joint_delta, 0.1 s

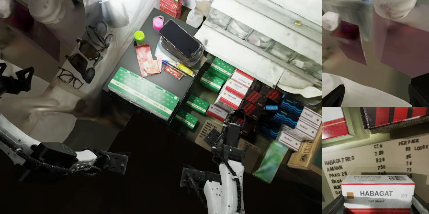R joints -3 59 28 -45 5 26, 180 -254 33, 23 -10 -97, -49 -87 -2, 83. L joints 65 92 95 -60 49 48, 268 513 298, 83 1 -55, 3 -100 2, 94. Camera 105 -11 951, 19 4 -98, 20 -98 0

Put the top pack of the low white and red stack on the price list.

R491516480526510499499
